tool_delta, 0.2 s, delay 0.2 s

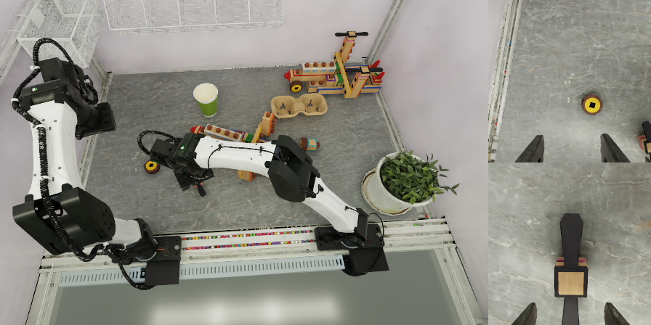R -172 781 359, -11 97 20, 88 1 47, 55. L -399 601 437, -10 91 39, 97 0 25, 45. Camera 844, -2 88 47, 100 2 0

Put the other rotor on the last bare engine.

R501502504498501500501 L500500500500500500501
